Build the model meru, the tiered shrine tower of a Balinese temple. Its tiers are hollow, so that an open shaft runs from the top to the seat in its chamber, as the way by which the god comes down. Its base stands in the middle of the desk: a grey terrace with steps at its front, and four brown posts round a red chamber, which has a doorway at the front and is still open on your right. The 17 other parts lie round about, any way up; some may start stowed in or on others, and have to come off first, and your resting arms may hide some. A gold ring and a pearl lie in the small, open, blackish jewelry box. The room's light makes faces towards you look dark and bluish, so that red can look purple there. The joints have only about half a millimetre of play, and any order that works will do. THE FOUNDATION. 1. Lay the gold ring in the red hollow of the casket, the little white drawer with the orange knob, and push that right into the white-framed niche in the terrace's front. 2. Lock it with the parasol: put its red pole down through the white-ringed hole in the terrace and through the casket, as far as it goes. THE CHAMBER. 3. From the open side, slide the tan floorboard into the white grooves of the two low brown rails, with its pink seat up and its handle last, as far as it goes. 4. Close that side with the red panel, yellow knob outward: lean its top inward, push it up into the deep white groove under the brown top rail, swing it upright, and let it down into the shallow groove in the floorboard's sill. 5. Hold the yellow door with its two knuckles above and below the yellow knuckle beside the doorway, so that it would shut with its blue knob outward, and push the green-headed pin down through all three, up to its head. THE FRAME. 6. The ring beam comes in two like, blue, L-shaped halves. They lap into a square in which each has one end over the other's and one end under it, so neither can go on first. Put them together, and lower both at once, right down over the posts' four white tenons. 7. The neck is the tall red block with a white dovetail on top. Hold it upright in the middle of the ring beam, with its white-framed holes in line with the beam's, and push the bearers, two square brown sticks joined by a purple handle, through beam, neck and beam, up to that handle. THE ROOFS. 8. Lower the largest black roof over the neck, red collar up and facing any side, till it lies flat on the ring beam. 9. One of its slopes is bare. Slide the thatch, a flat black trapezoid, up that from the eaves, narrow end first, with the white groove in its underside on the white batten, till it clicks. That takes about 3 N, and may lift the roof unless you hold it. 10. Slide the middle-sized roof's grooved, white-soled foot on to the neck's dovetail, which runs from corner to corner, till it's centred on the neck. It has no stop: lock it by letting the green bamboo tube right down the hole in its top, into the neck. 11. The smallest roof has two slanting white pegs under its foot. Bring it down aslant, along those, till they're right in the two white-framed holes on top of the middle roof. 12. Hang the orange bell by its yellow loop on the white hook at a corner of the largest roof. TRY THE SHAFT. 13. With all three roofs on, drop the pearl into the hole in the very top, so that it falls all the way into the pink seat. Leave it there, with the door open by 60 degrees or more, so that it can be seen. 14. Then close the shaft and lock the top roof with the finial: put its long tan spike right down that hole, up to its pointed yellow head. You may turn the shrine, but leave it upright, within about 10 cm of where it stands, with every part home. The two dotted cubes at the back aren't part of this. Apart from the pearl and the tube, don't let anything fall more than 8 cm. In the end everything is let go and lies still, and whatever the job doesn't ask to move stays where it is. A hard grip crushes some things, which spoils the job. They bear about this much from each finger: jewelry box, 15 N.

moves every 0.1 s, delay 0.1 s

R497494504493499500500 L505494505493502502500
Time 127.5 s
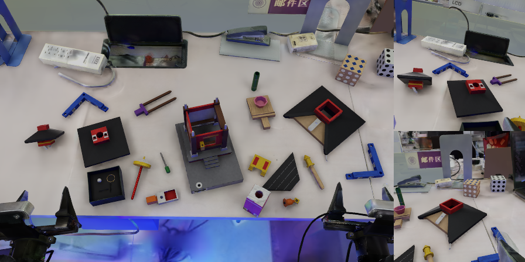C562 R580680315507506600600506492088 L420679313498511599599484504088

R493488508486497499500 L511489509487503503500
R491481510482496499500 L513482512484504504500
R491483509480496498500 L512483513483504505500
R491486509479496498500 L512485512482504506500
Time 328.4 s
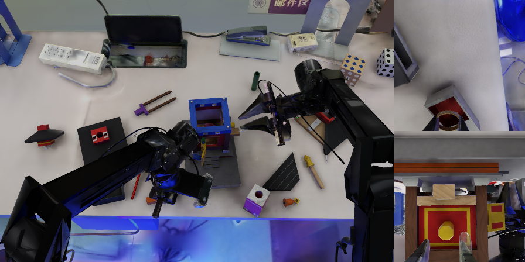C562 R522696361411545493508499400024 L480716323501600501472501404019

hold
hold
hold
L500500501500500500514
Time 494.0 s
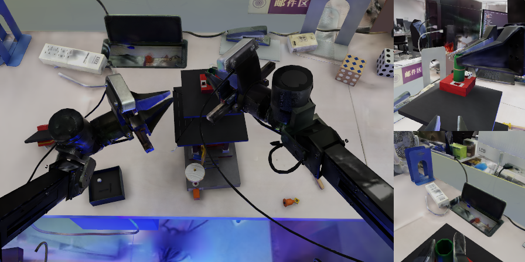C562 R503644361430520569570501571015 L485650351587488548548500412017

R499515501497500498490
R499517500497500498490
R499519500497500498490
R500512501
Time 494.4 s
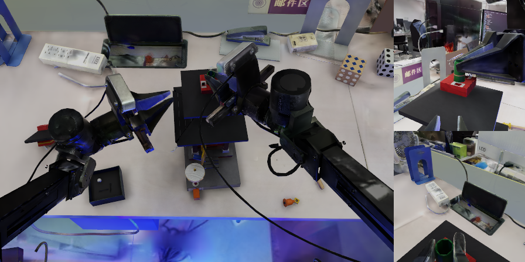C562 R503648361431522569571501571015 L485650351587488548548500412017

R500505501
R499504501
R499504501
R499504501
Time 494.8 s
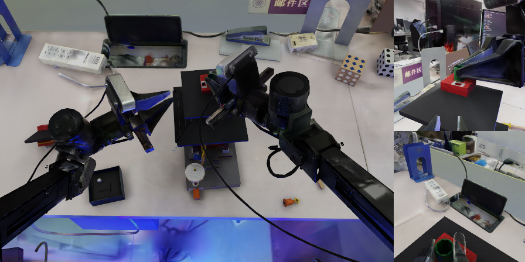C562 R503649361431522569571501571015 L485650351587488548548500412017

R500503501
hold
hold
R500501500499500500514
R500500500499500500514
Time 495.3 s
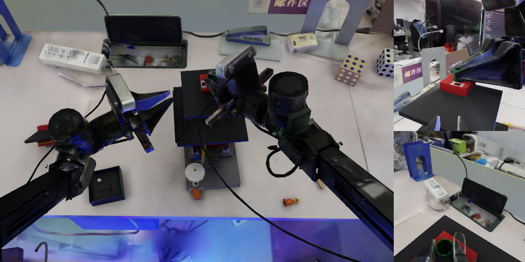C562 R502649361431522569571501571017 L485650351587488548548500412017

R500501500500500500510
hold
hold
hold
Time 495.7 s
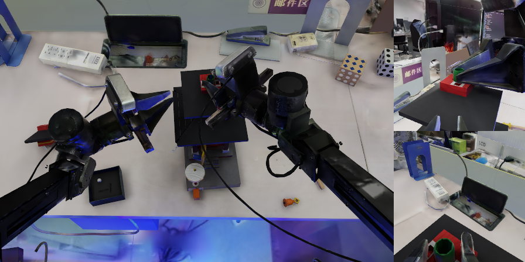C562 R502649361431523569571502571027 L485650351587488548548500412017

hold
hold
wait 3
R499491500
R498483501
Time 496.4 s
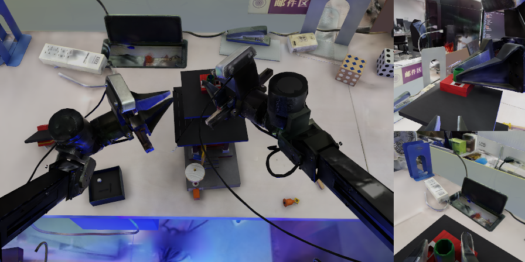C562 R502649361431522569571501571027 L485650351587488548548500412017

R498484501500500500484
R499493500499500499484
R500502499498500499486
R500505500499500499494
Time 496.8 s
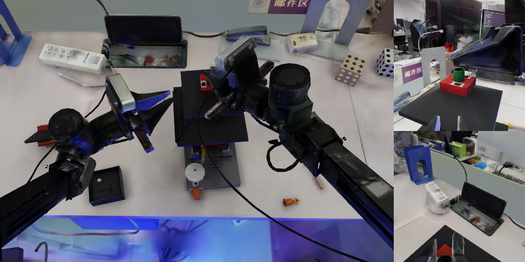C562 R502645361431522569571501571008 L485650351587488548548500412017

R499506500
R499508500
R499508500
R499507500
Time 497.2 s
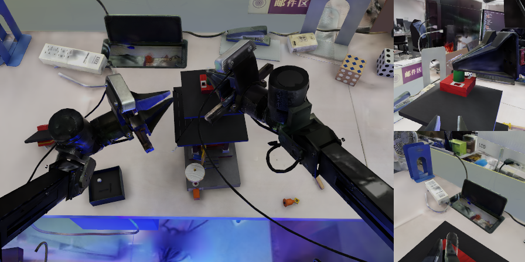C562 R502647361431523569571502571003 L485650351587488548548500412017

R499507500
R499507500
R500504500
hold
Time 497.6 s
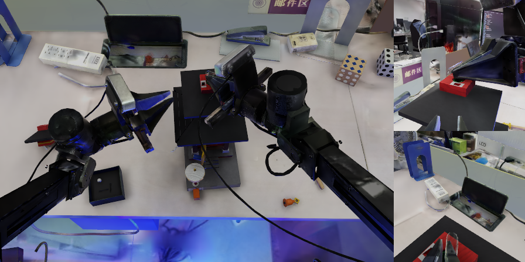C562 R502650361431523568571502571003 L485650351587488548548500412017

R500493501
R500487500
R500490500
R500496499
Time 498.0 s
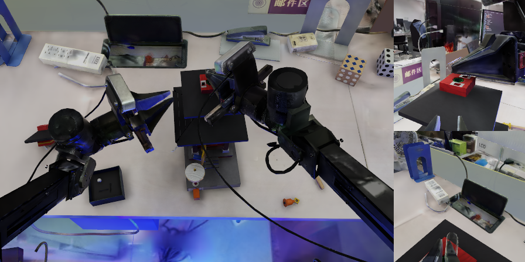C562 R502647362431522569571501571003 L485650351587488548548500412017

hold
hold
R500497500
R500498500
